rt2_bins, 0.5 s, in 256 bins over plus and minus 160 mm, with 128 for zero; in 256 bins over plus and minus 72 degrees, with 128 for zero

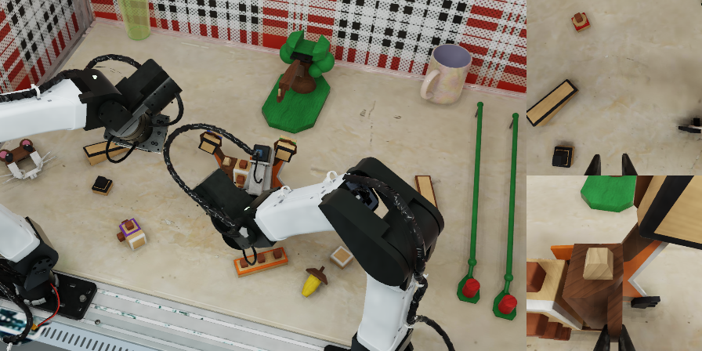R 259 -39 83, 85 1 -52, 4 -100 4, 8. L 280 194 153, 58 14 -80, 7 -99 -13, 18. Camera -397 -216 952, 62 17 -77, 27 -96 0

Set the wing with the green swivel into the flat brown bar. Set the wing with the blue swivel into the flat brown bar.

0 125 132 123 128 128 128 255 128 128 128 128 128 128 209
